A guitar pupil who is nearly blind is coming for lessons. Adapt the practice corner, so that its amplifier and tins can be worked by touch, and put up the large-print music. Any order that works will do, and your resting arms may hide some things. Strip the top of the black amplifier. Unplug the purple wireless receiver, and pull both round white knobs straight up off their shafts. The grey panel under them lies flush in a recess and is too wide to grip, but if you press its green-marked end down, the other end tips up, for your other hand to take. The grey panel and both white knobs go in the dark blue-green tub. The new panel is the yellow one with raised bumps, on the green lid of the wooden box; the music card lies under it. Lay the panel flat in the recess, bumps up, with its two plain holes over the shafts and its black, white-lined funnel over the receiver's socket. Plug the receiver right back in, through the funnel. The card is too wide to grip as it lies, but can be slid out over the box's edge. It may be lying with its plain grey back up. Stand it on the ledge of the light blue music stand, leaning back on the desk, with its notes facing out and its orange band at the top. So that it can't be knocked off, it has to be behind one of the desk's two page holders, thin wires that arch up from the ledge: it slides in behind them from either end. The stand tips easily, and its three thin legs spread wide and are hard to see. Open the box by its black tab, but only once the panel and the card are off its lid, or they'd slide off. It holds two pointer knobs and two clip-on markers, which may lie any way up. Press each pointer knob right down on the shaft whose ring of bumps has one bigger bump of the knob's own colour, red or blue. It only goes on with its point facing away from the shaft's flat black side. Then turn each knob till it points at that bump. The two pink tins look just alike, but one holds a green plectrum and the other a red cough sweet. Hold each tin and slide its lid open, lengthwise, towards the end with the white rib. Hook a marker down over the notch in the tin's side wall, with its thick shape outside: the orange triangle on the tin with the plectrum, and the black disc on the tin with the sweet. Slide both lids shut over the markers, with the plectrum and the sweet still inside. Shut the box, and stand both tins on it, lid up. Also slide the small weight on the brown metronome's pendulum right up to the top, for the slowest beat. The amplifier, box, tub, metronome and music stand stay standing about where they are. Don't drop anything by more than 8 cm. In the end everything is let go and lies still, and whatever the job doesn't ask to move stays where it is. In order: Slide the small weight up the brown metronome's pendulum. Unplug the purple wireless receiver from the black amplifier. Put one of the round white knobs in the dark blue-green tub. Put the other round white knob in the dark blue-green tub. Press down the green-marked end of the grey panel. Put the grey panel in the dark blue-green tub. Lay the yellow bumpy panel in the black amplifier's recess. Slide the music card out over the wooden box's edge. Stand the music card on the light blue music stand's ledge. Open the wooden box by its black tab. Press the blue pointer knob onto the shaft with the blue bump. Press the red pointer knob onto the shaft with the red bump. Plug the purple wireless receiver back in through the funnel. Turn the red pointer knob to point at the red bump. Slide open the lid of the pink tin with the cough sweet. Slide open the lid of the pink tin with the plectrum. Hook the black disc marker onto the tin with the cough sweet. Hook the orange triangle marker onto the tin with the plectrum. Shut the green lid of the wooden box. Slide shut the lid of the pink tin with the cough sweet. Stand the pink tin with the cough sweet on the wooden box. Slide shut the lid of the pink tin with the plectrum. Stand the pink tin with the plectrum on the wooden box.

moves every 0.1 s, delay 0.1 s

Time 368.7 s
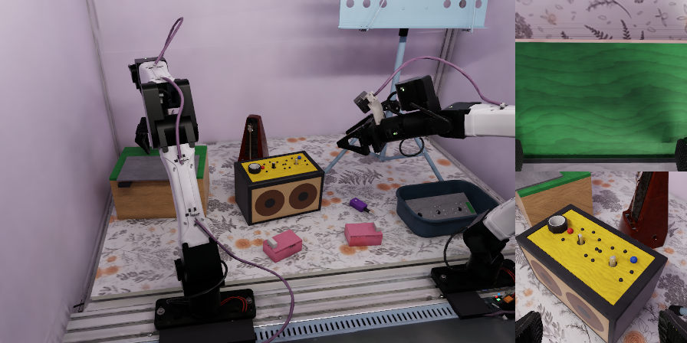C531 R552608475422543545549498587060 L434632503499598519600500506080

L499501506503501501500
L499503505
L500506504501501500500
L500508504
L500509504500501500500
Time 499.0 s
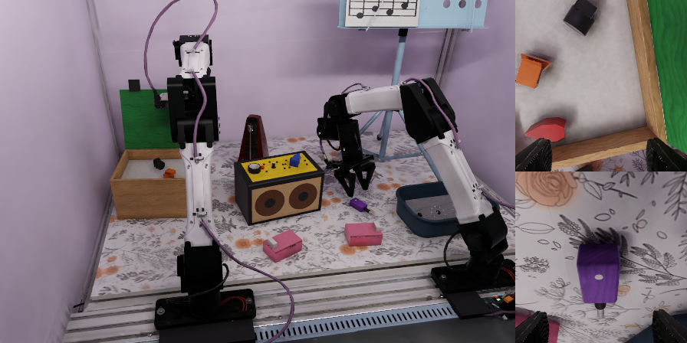C531 R571657489523593472579499561053 L451618501472595513515490598049

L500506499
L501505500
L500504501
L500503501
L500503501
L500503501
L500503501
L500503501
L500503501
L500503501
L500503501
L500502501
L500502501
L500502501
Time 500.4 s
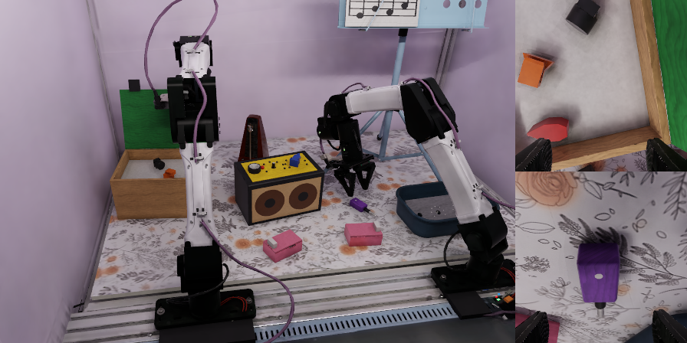C531 R571657489523593472579499561053 L451619501472595512515492599049

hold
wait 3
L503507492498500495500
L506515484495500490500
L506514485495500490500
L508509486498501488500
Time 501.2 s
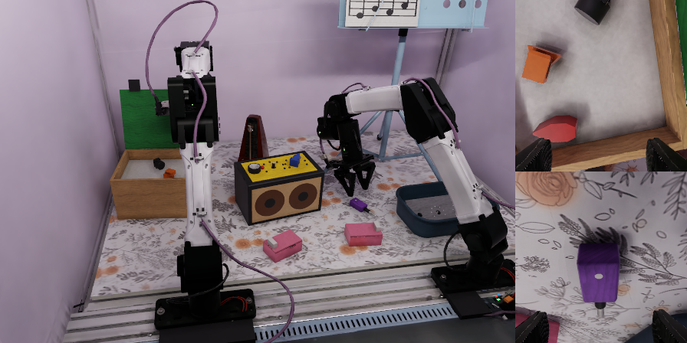C531 R571657489523593472579499561053 L453624498476597506515498599049

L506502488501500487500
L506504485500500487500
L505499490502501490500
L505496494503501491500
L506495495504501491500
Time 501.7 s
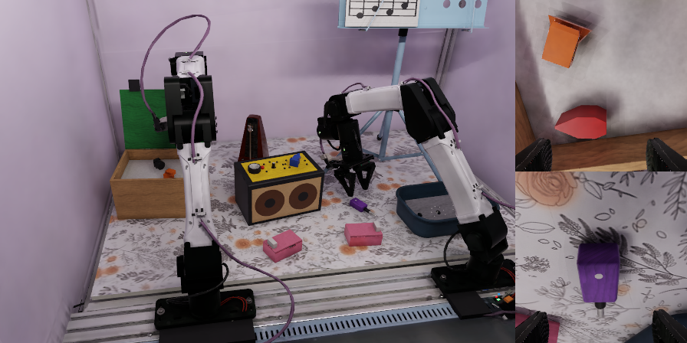C531 R571657489523593472579499561053 L454630493487599498513504599049

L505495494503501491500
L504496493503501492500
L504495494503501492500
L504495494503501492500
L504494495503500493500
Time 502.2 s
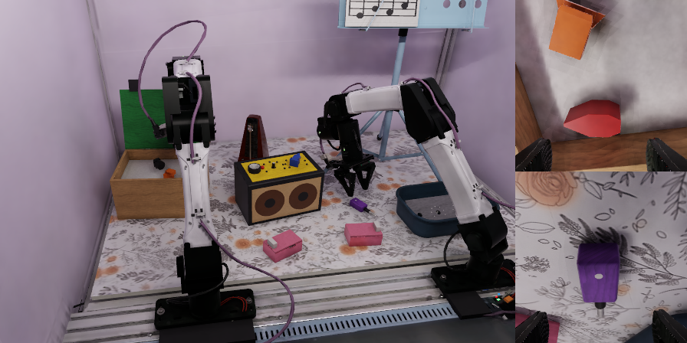C531 R571657489523593472579499561053 L455633491494600496513505599049

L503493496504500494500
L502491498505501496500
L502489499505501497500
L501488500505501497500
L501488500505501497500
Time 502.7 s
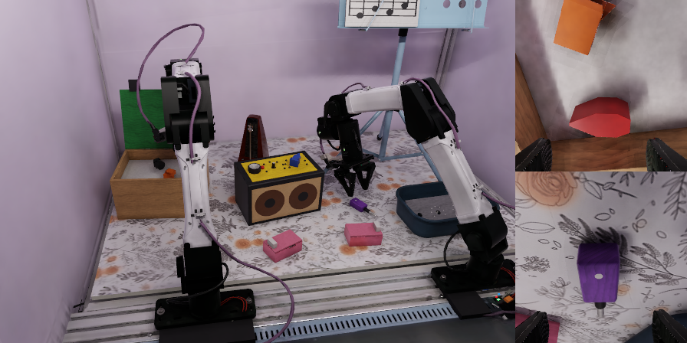C531 R571657489523593472579499561053 L456634489497600495513506599049

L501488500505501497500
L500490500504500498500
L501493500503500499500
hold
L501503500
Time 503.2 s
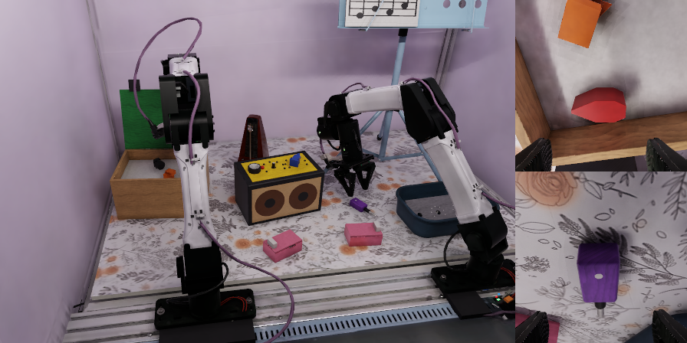C531 R571657489523593472579499561053 L456630489499600499513501599049

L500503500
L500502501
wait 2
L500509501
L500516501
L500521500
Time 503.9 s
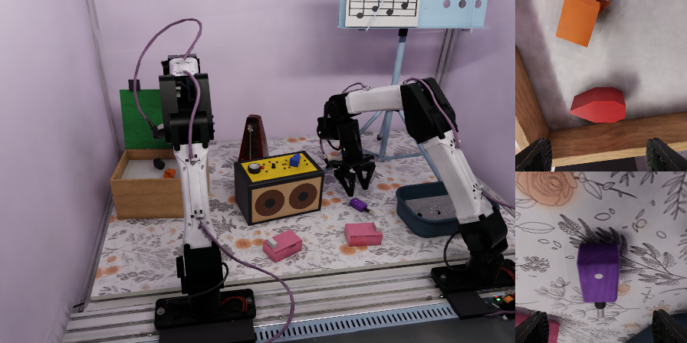C531 R571657489523593472579499561053 L456632489499600499513501599049

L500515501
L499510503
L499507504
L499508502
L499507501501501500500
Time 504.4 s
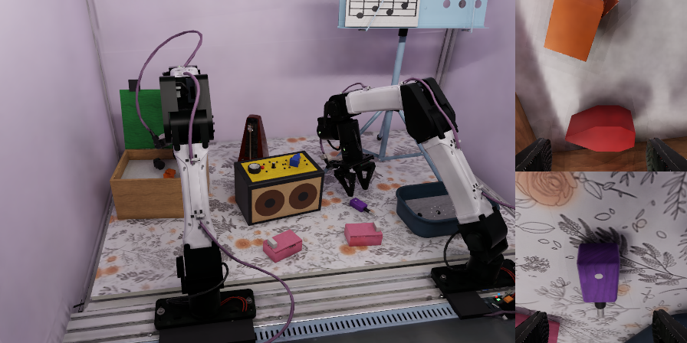C531 R571657489523593472579499561053 L456638489499600498513502599049

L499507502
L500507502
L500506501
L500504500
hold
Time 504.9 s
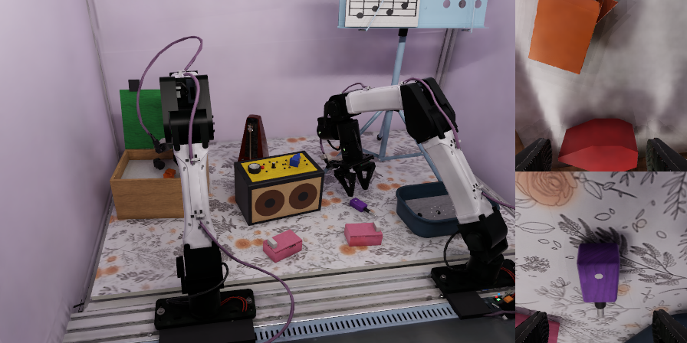C531 R571657489523593472579499561053 L456641489499600498514502599049

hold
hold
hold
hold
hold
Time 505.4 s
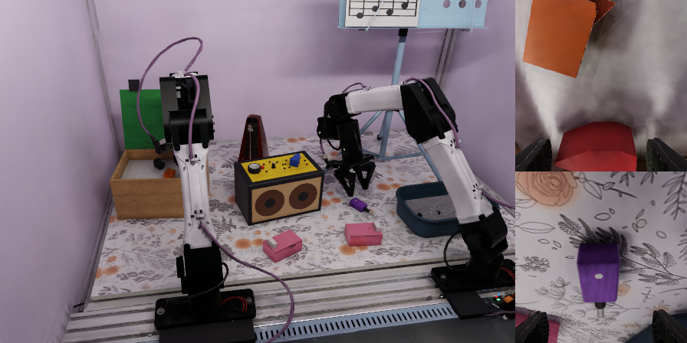C531 R571657489523593472579499561053 L456642489499600498514502599049

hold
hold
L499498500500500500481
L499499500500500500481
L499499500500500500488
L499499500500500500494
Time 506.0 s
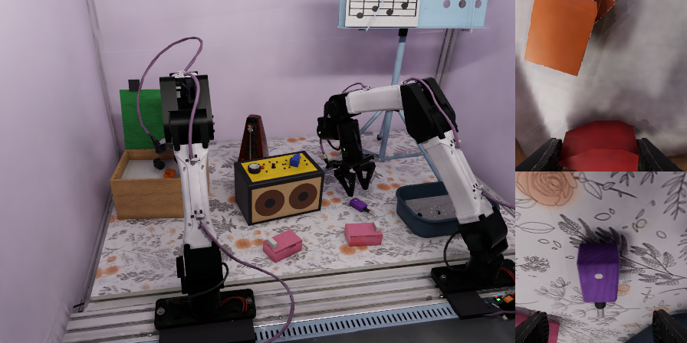C531 R571657489523593472579499561053 L456641489499600499515502599037

L500499500500500500494
L500499500500499500494
L500489500500500500504
L500478501
L500468502
L500463501
L501476497
L501489493496499499500
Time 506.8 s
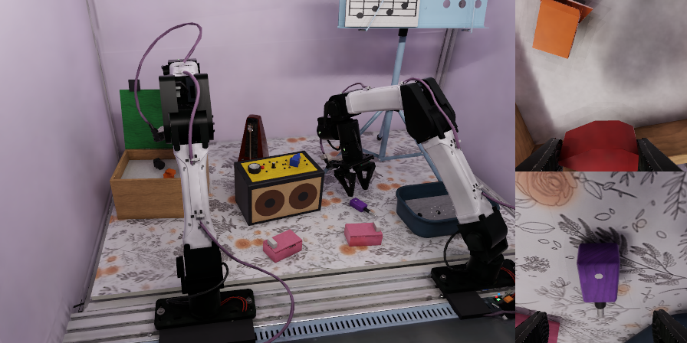C531 R571657489523593472579499561053 L455632491499600503515497599037

L501499493495500499500
L501502495496500500500
L501502498
hold
hold
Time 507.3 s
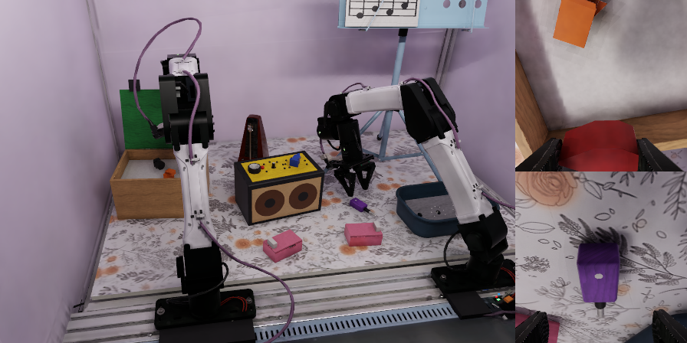C531 R571657489523593472579499561053 L456630490499600500514500599037

L500502501
L500503501
L500504501
L500504500
L500502500
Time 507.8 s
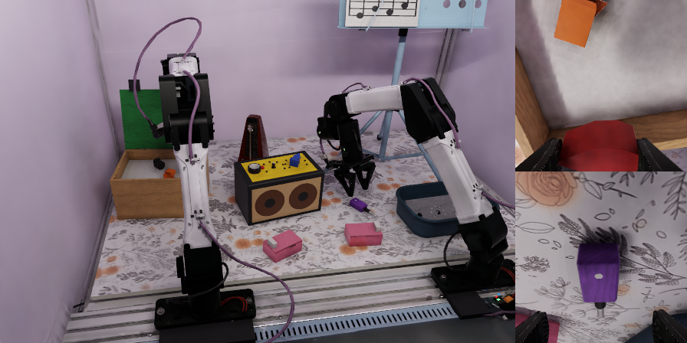C531 R571657489523593472579499561053 L456630490499600499514501599037

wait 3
L504497500503507500500
L509494501506515501500
L513491501509521502500
L516486501511526503500
L517482503513528504500
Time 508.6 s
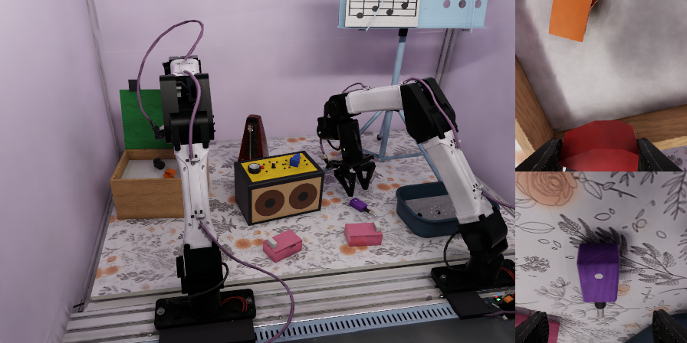C531 R571657489523593472579499561053 L458631489499600500525500597037

L516481505514529504500
L515485505513529504500
L515488505512529505500
L515488506512529505500
L516488506511530505500
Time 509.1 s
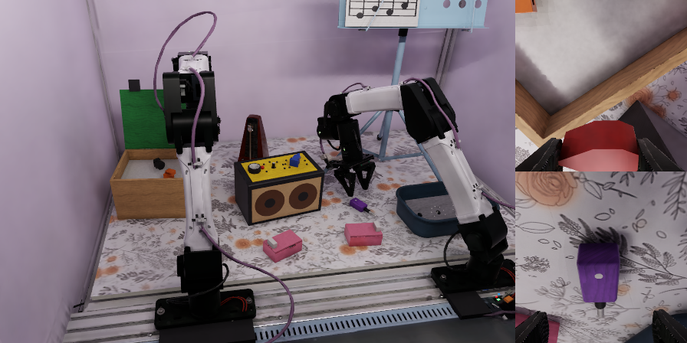C531 R571657489523593472579499561053 L464626488498599511554491584037

L516487506511530506500
L516488505511530506500
L516489505511530506500
L516488505511530506500
L516488506511530507500
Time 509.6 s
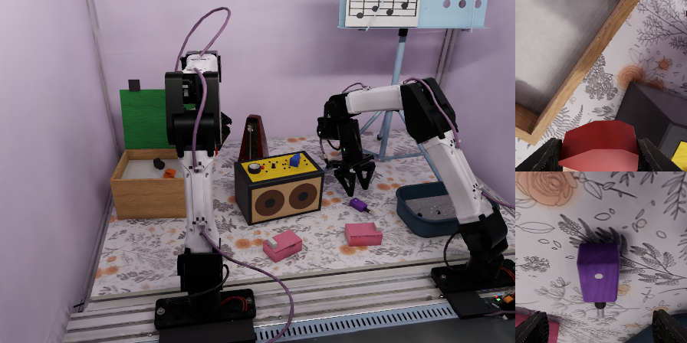C531 R571657489523593472579499561053 L470624488499598520579489560037

L516488506510530507500
L517489505510530507500
L516490505509530507500
L517490505509530507500
L517490505509530508500
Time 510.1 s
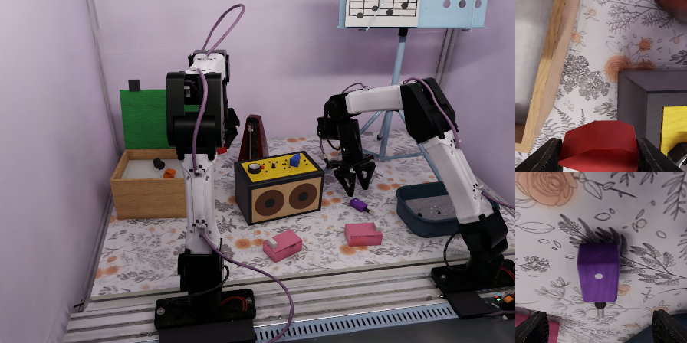C531 R571657489523593472579499561053 L475621488500597526595492529037

L517491505509530508500
L517491505508530508500
L517491505508530508500
L517491505508530508500
L517490505508530508500
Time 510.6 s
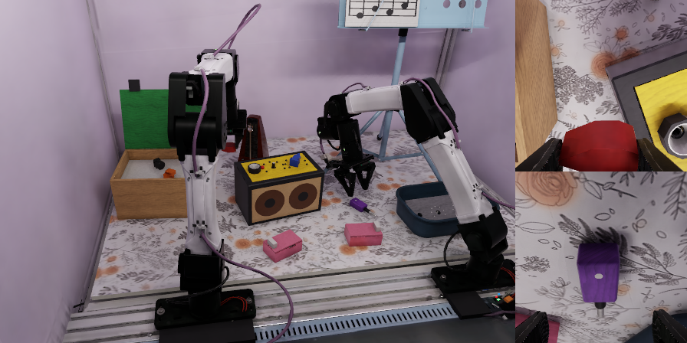C531 R571657489523593472579499561053 L481620488502596529600499495037

L517490505508530508500
L517490505507530508500
L517489506507530508500
L517489506507530508500
L517489507507530508500
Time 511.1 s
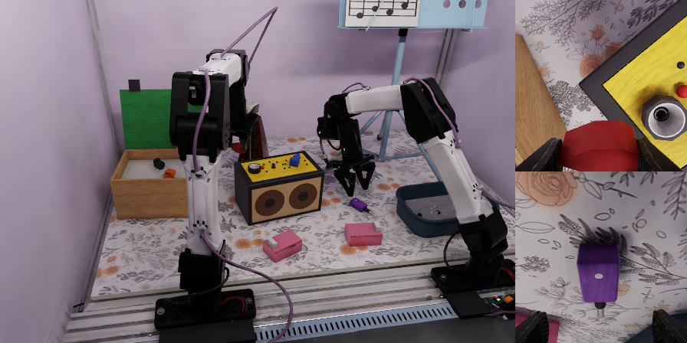C531 R571657489523593472579499561053 L487620488504596529592507462037

L518490507506530508500
L518492506504530508500
L518494506503530508500
L517498504501530508500
L517499503500530508500
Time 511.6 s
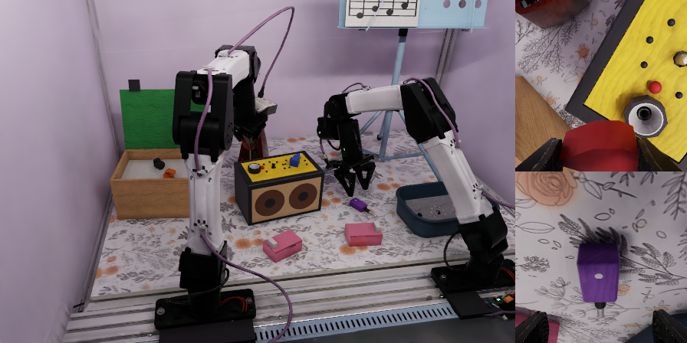C531 R571657489523593472579499561053 L493618489506595530573516434037

L517499502500530508500
L518499502500530508500
L518499501500530508500
L518500501499530508500
L517501501498530507500
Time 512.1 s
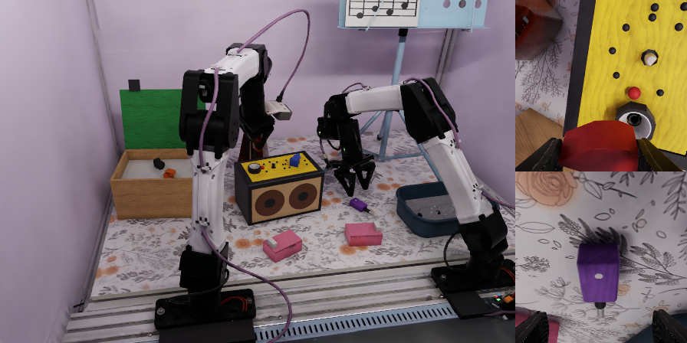C531 R571657489523593472579499561053 L499618490507597525545519413037

L517502501497530507500
L516503500496530507500
L517503498496530507500
L517503497495530507500
L517503497494530507500
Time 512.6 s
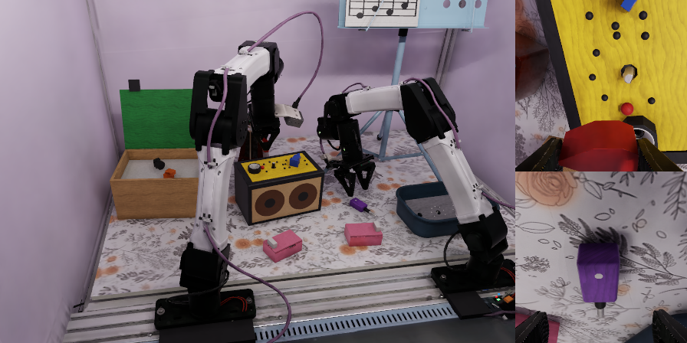C531 R571657489523593472579499561053 L505619491506598518512517402037

L516504497494529507500
L511504496495522505500
L506507494495515504500
L502507495495509503500
L502508498495506502500
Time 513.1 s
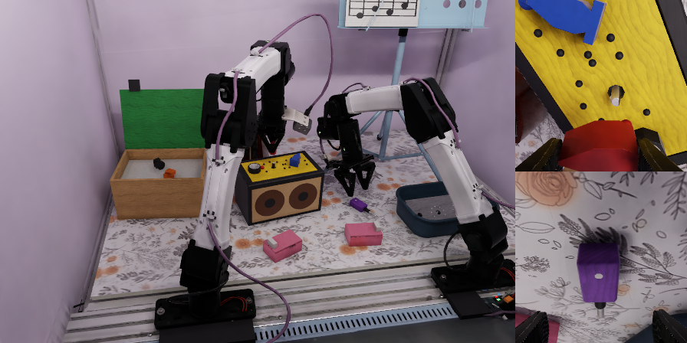C531 R571657489523593472579499561053 L509621490504599510486511402037

L503509500495505502500
L503510500495504502500
L503509499495504502500
L502506498497504501500
L502503498498503501500
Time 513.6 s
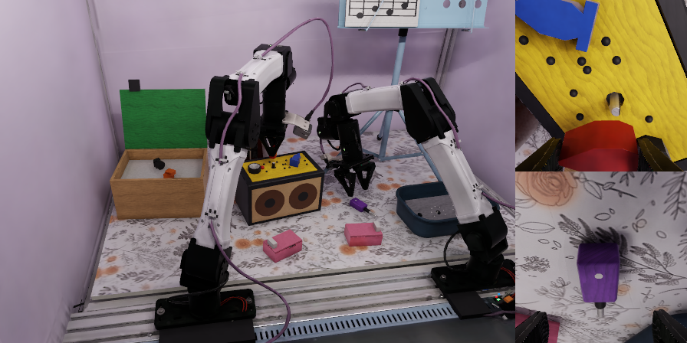C531 R571657489523593472579499561053 L510625491502600505482505402037

L502500497
L502500497
L503500498
L503500499
L503500499
